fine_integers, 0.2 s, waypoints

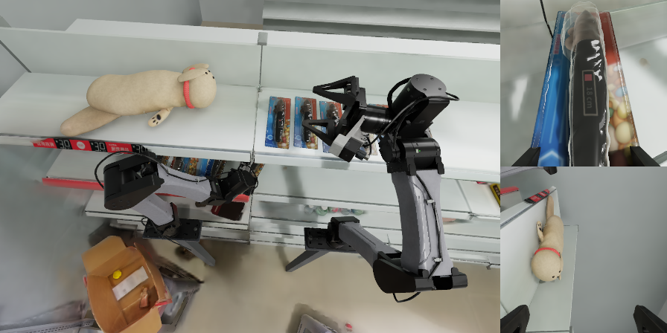R 160 -112 500, 16 99 1, 4 -1 100, 91. L 217 31 66, 72 -35 -60, -39 -92 7, 61. Camera -195 4 842, 51 3 -86, 7 -100 1
16037,-11234,49991,2187,21427,21626,9099,21669,3086,6623,25725,-4721,12672,6116

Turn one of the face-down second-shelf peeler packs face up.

16041,-11234,49992,2187,21428,21625,9200,21937,4501,5495,26253,-4567,13013,2016
